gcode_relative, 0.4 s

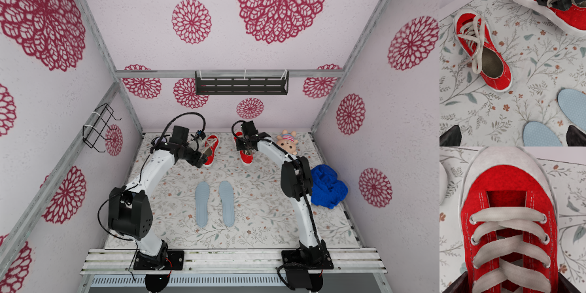R 561 -84 91, 59 13 -80, 17 -99 -3, 69. L 407 155 192, 48 -41 -78, -65 -76 0, 92. Camera -122 57 890, 64 0 -77, 0 -100 0

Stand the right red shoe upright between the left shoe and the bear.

T1 G91 G1 X19.0 Y8.5 Z-15.9 A-0.1 B0.2 C-0.7 S28.9
T2 G91 G1 X0.0 Y0.0 Z0.0 A0.0 B0.0 C0.0 S93.0
